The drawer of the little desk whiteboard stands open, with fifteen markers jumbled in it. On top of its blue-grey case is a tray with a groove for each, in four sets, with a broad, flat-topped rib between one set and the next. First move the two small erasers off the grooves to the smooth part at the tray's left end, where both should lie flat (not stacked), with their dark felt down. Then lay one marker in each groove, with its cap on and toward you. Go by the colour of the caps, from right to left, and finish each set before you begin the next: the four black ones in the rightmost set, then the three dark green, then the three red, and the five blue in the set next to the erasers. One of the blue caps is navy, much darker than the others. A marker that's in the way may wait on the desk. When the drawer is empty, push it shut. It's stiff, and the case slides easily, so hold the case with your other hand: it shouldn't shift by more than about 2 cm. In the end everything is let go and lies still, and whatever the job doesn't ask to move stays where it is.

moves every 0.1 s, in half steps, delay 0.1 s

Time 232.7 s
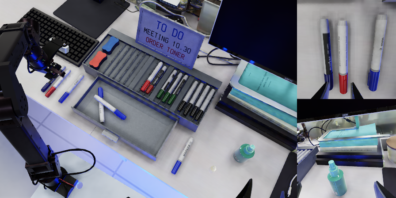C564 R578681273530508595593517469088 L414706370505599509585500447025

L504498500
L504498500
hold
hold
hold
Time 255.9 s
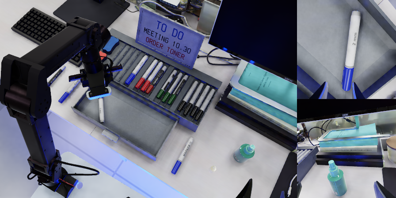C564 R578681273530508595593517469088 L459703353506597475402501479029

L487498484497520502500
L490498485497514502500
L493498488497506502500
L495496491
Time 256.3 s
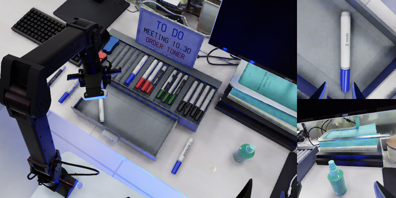C564 R578681273530508595593517469088 L458704352504597475401500487029

L495496491
L495496491
L495496491
L497496495
L498498497
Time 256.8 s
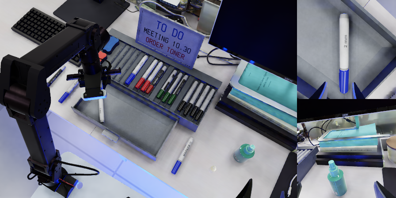C564 R578681273530508595593517469088 L458703352503596474401499487029

hold
hold
hold
L502522495
L503542489
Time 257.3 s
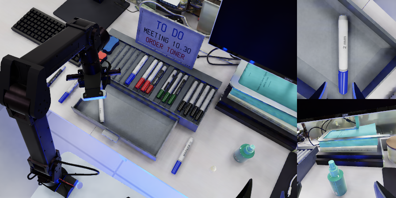C564 R578681273530508595593517469088 L457704351503596473401499487029

L503556489
L505558493
L506548494
L505538497
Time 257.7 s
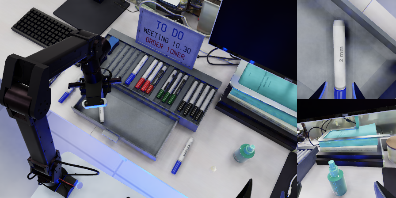C564 R578681273530508595593517469088 L457714348502596473401499488029

L505530497
L503526498
L503516498500500500478
L503510501500500500478
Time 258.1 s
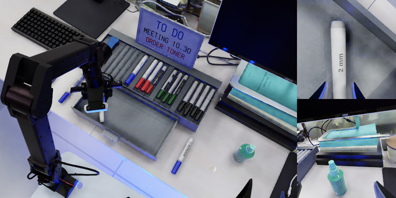C564 R578681273530508595593517469088 L458717347503596474401499488019

L503506501500500500488
L502506499500498500493
L502506499500498500493
L502506499500498500493
L502484499
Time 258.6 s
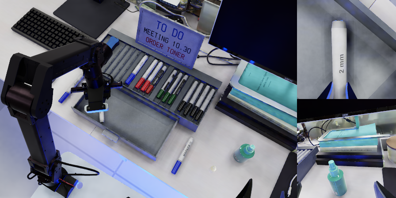C564 R578681273530508595593517469088 L458717347503597474401499488014

L502462499
L503420501498494501490
L503390501497490499490
L507386501497478499490
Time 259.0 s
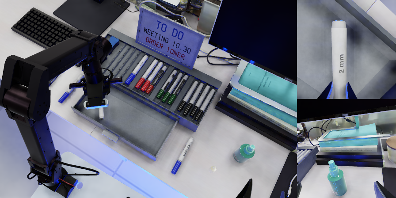C564 R578681273530508595593517469088 L459706349503597475401500486014

L509396500496470500490
L508440498496476500490
L502476492495488498490
L501496493496496497490
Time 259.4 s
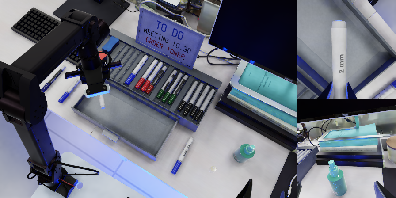C564 R578681273530508595593517469088 L460693350506597475403499474014

L501496497
L503496496
L503496496
L502496499
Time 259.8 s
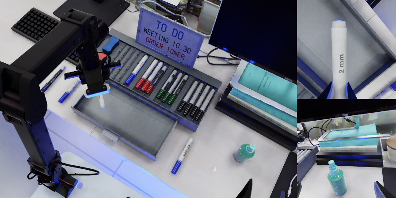C564 R578681273530508595593517469088 L460693349506596474404499473014

hold
hold
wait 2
L505500504500490500490
L509502509500480500490
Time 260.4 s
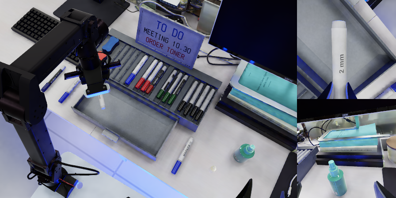C564 R578681273530508595593517469088 L460693349507596474404500472014

L513502516500468500490
L516504521500460500490
L519506522500456500490
L519506522500454500490
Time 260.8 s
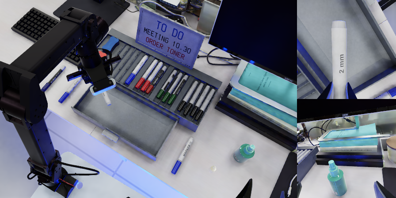C564 R578681273530508595593517469088 L463693352513596477413500452014

L520504523500454500490
L520504523500454500490
L520506523499454498490
L520506523501454497490
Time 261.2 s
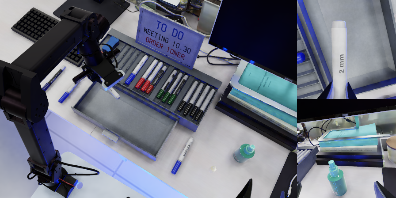C564 R578681273530508595593517469088 L465693355518596481429499429014

L521506525501454497490
L521506525500454500490
L520504523500454500490
L521504525501454497490
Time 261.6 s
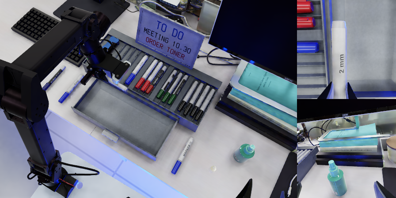C564 R578681273530508595593517469088 L468693359522597486452499412014

L521504525501454497490
L522504524501454497490
L522504524502454499490
L521504525502454499490
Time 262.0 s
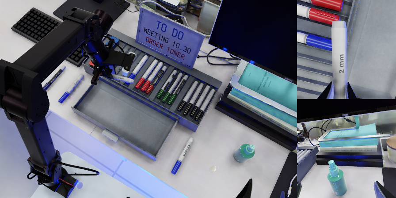C564 R578681273530508595593517469088 L472694362526596493478499402014

L519504526502454499490
L517506527502454499490
L517506527501454502490
L517506527501452502490
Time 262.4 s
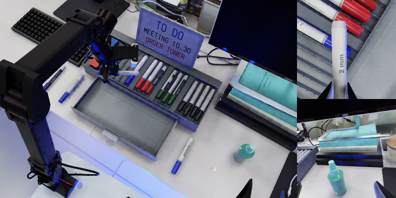C564 R578681273530508595593517469088 L475694366527596500505499400014

L518506529503452501490
L517504531504452500490
L517504531504454500490
L516504530503454501490
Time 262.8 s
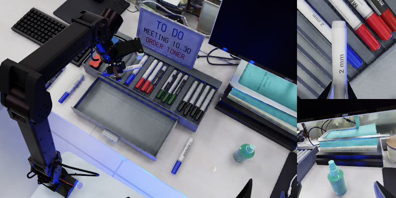C564 R578681273530508595593517469088 L477694369525597506530499405014

L517502531503454501490
L517502531504454500490
L516502530504454500490
L517502531504452500490
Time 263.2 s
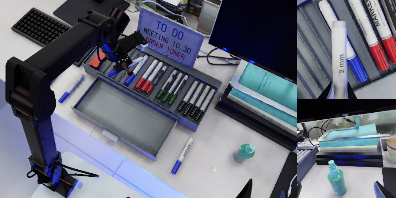C564 R578681273530508595593517469088 L481695373522597513557499418014

L517502531504452500490
L517502531504452500490
L516508530504456500490
L516514528504458500490
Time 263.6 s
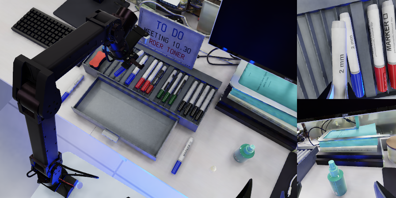C564 R578681273530508595593517469088 L484696376517597519578499437014

L510526522504472500490
L505530518504486500490
L503530514504494500490
L502526512505496502490
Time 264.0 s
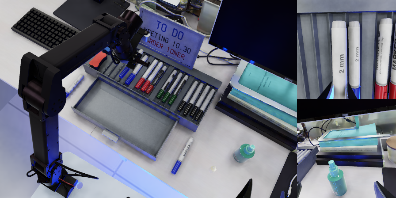C564 R578681273530508595593517469088 L485700377514597520584499446014

L502520512505496502490
L502518512505498502490
L501518511
L501520511
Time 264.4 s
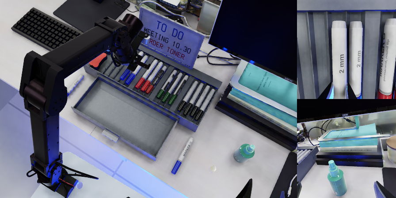C564 R578681273530508595593517469088 L485704378514597520585498447014

L501518511
L501512511504498500514
L501506511504498500506
L500504512
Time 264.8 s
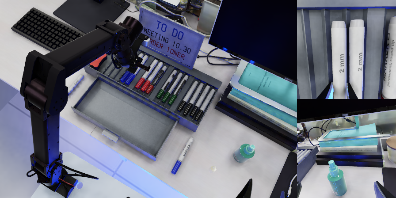C564 R578681273530508595593517469088 L485706378514597520585498447019

L499504510
L500504509
L499502507
L498502505
